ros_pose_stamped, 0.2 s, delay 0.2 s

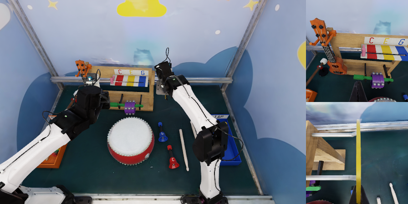R 488 -137 256, 67 -4 -74, -6 -100 1, 4. L 378 158 345, 94 4 -34, 4 -100 -1, 0. Camera -130 -60 893, 64 -1 -77, 0 -100 1
right_pose: {position: {x: 0.4876, y: -0.1375, z: 0.2556}, orientation: {x: 0.933, y: -0.026, z: 0.358, w: 0.014}}
right_gripper: {position: 0.0038}
left_pose: {position: {x: 0.3776, y: 0.1585, z: 0.3450}, orientation: {x: -0.819, y: -0.014, z: -0.574, w: 0.013}}
left_gripper: {position: 0.0000}

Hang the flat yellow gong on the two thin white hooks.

right_pose: {position: {x: 0.4875, y: -0.1215, z: 0.2491}, orientation: {x: 0.933, y: -0.027, z: 0.358, w: 0.010}}
right_gripper: {position: 0.0000}
left_pose: {position: {x: 0.3776, y: 0.1585, z: 0.3449}, orientation: {x: -0.819, y: -0.014, z: -0.574, w: 0.013}}
